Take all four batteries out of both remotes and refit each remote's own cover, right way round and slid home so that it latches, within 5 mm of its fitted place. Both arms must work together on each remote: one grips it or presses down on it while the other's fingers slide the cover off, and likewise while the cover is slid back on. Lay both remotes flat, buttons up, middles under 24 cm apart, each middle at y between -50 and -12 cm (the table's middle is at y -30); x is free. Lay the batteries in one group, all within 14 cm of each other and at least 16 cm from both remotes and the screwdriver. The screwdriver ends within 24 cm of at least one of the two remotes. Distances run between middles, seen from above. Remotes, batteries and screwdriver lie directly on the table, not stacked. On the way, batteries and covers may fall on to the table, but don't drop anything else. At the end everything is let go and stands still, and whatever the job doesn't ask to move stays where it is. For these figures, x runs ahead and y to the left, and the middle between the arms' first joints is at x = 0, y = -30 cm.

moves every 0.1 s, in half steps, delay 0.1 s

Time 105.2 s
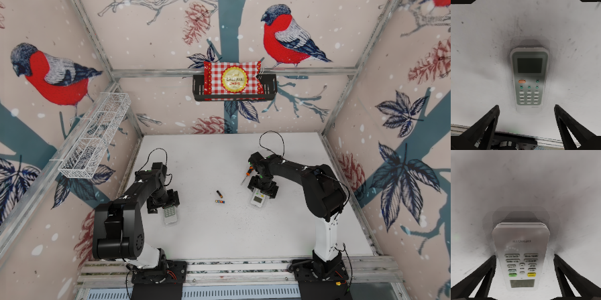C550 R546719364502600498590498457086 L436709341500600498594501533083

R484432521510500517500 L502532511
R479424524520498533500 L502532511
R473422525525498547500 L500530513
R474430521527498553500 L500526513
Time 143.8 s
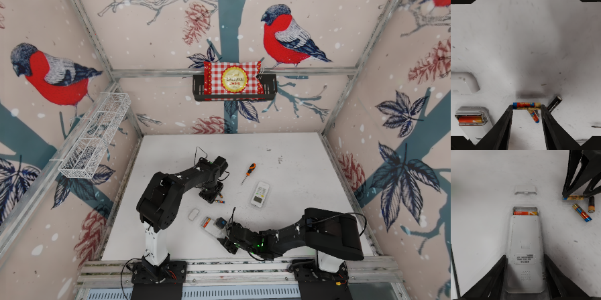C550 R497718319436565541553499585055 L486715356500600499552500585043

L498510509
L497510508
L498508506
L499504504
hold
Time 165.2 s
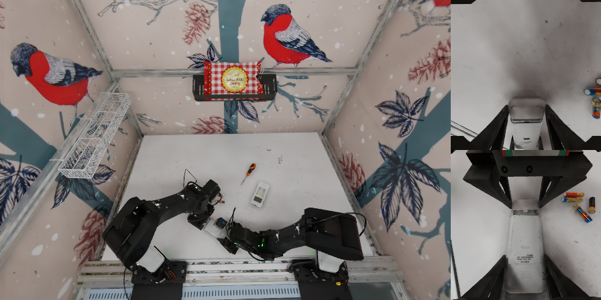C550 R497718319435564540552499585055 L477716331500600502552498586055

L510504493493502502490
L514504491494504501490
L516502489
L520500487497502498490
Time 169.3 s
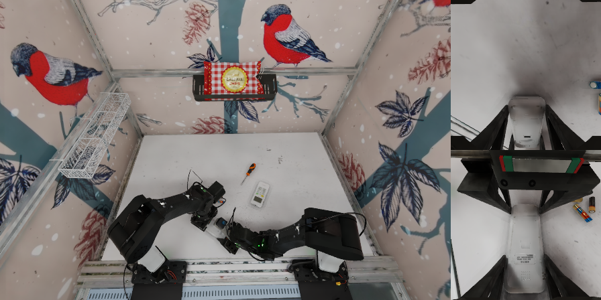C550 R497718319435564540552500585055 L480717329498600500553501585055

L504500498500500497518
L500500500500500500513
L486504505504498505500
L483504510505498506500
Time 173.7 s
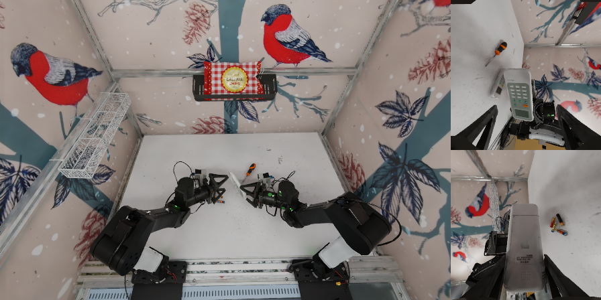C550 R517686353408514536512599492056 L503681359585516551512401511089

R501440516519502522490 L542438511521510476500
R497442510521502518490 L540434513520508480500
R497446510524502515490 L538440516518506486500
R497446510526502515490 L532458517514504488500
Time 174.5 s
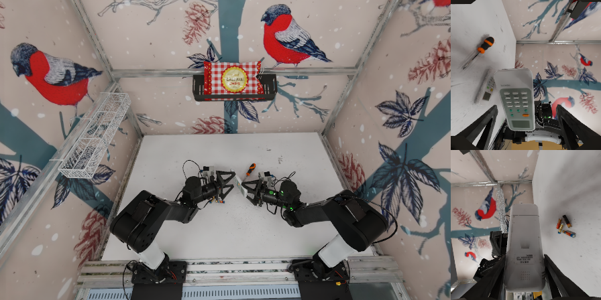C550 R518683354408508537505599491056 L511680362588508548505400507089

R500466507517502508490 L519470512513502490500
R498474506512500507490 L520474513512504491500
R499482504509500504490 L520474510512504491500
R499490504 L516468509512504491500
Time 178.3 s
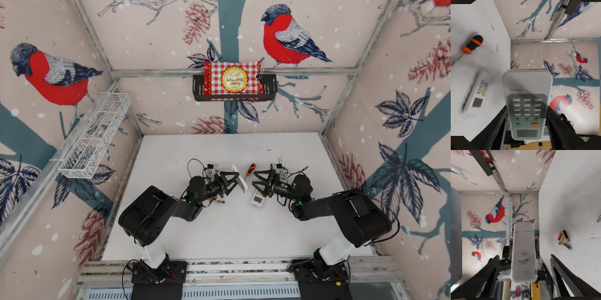C550 R531678364410501543501600499075 L516678363588502547501400502055

R542502511500488500500 L511518478489500524490
R536508512497490500500 L516518472486500532490
R531514509496490499500 L517530470483498540490
R522512504496492499500 L519540464477498547490
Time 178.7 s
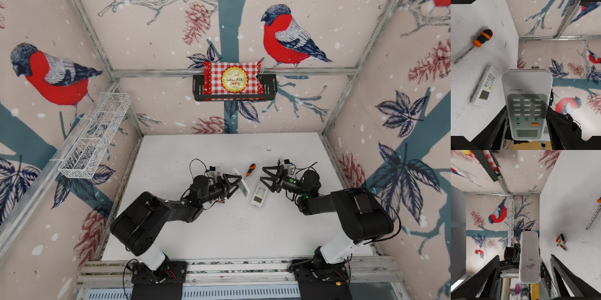C550 R539676368409500541500600500075 L518680360588515546513401509055

R514508501496494499500 L519546459475498553490
R499512494496494499500 L513556460472498557490
R496512495496494499500 L510562457470498560490
R497510498496496499500 L505564454470498560490
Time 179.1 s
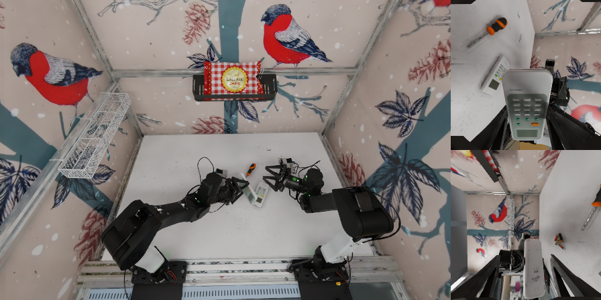C550 R542676369408500540500600501075 L524684354582538542533408518055

R497512498 L502560451470496560490
R498510499 L500562450470496560490
R498510499 L497568450469496561490
R500506500 L493576450466496565490
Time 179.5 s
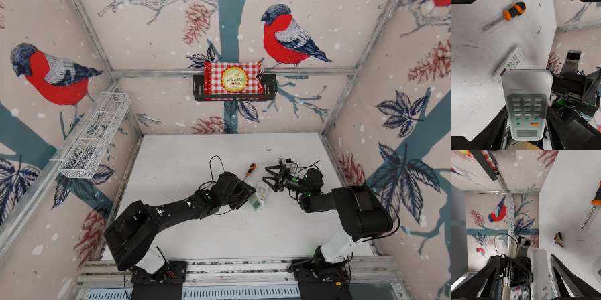C550 R542677368408501539500600499075 L530688348571561536554420527055

L487576448463494565490
L487570445465494563490
L483566442465494563490
L479564442466494565490
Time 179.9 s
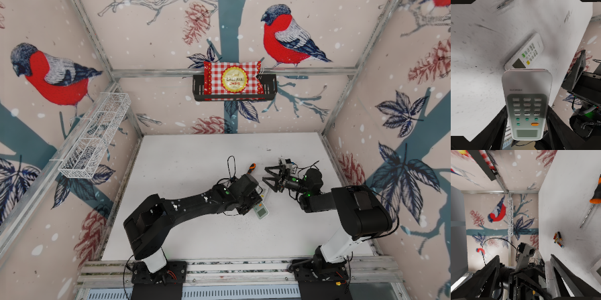C550 R542678368408501539501600499075 L535695342553581527572441536055

L475564441465494566490
L469566441467494567490
L463568442465494569490
L453568449467494567490
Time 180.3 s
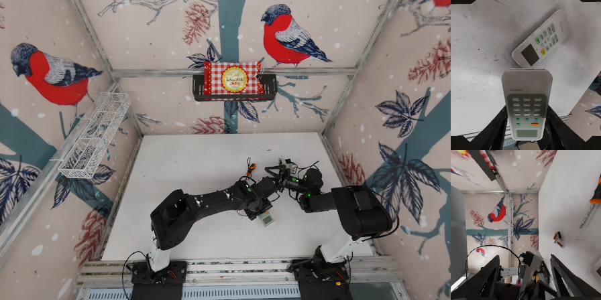C550 R542678368408501539501600499075 L540702336532593516583464542055

L447564455469496564490
L439552461472496557490
L438542466478496546490
L440532467483496535490
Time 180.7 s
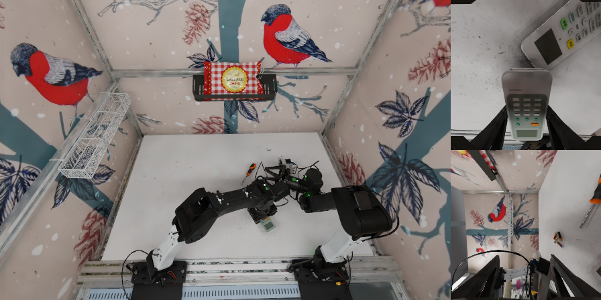C550 R542678368408501539501600499075 L542710334513599506588486546055

L445526471487498528490
L452526474489498524490
L454526475490498523490
L454532475490498523490
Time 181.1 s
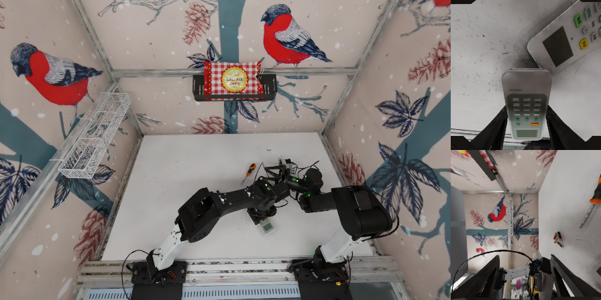C550 R542678368408501539501600499075 L541712333510599504588490546055

L454536475490498523490
L451538475490498523490
L453534477490498523490
L454528478490498523490
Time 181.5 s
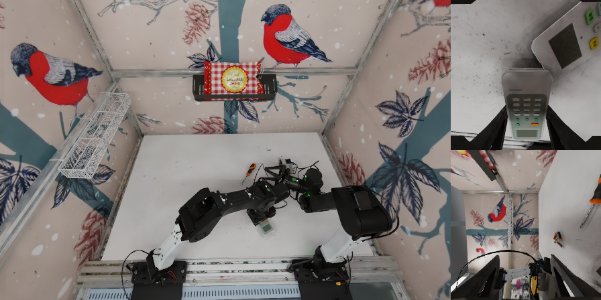C550 R542678368408501539501600499075 L540714332508600503588491546055

L457522477492498521490
L457522477492498521490
L456520479492498521490
L456520479492498521490
L460518480491500518490
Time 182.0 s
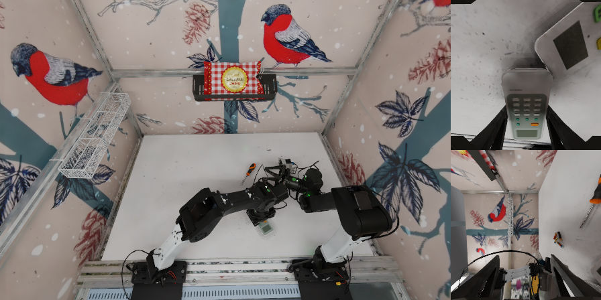C550 R542678368408501539501600499075 L540715332507600503588492547055

L463514482492500517490
L472506487493500512490
L483502490496500509490
L488502493496500505490
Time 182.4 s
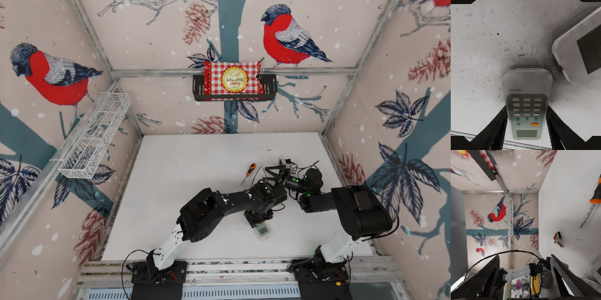C550 R542678368408501539501600499075 L536717331501600501588499547055

L495502496
hold
L498500499500500500531
L500500500500500500531
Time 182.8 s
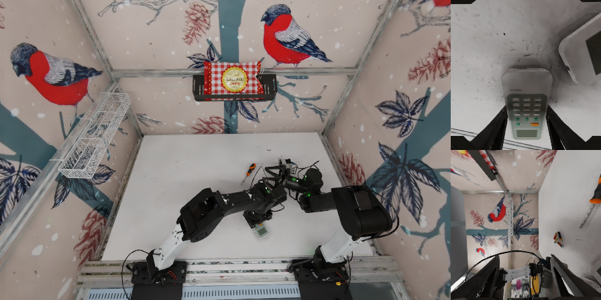C550 R542678368408501539501600499075 L535717330500600500588500547059

L500500500500500500522
L504498501
L504498501
L504498501
L508486503
L509476504
L511450506
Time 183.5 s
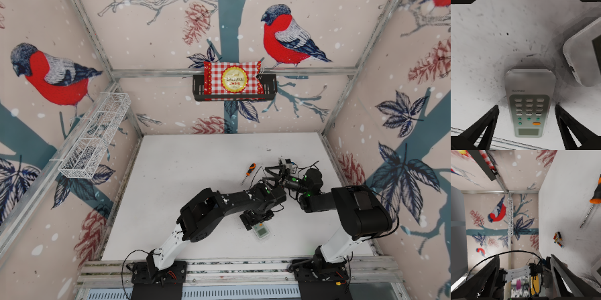C550 R542678368408501539501600499075 L534717330499600499588502547085

L514432505
L495412496
L475402486
L457406477
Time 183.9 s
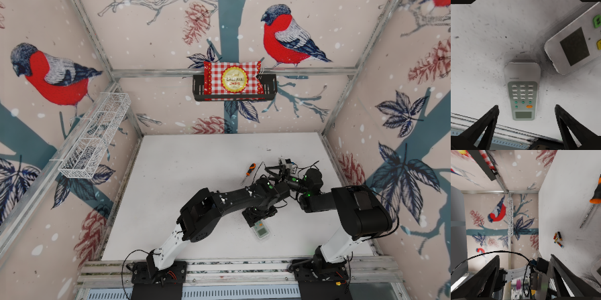C550 R542678368408501539501600499075 L536709330499600499588501547085

L455400476
L469418484502500494500
L480448490
L491474496
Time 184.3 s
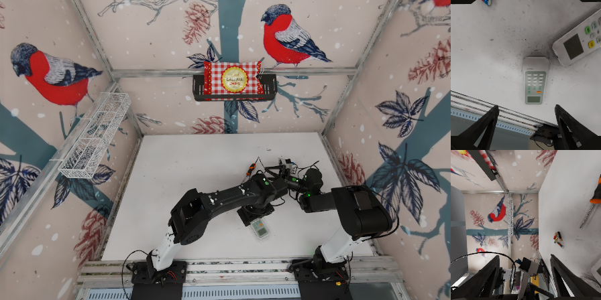C550 R542678368408501539501600499075 L530699328498600499588502547085

L495482496
L498484499
L498484499
L500484500
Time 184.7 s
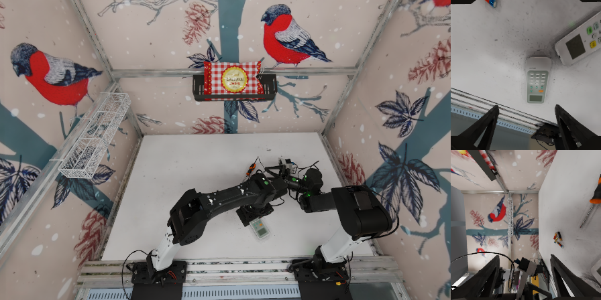C550 R542678368408501539501600499075 L530698327498600499588503547085

L500484500
L500484500
L500488500
L501494498
hold
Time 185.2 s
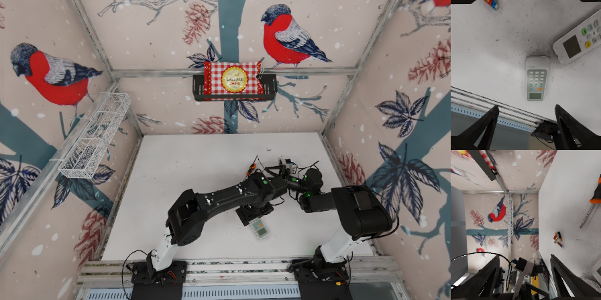C550 R542678368408501539501600499075 L529696327499600499588501547085

hold
hold
hold
hold
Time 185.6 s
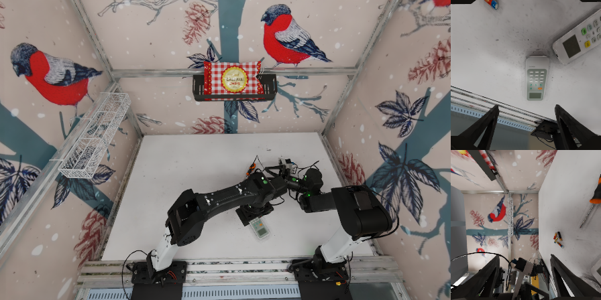C550 R542678368408501539501600499075 L529696327499600499588501547085

hold
hold
hold
hold
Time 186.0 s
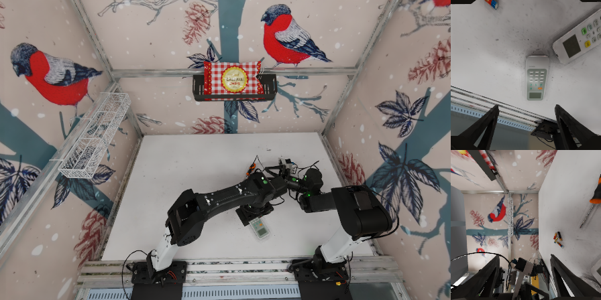C550 R542678368408501539501600499075 L529696327499600499588501547085

hold
hold
hold
hold
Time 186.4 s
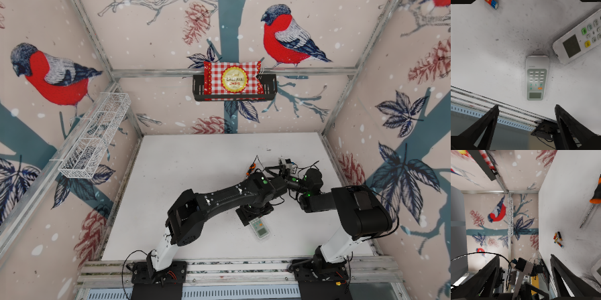C550 R542678368408501539501600499075 L529696327499600499588501547085

done
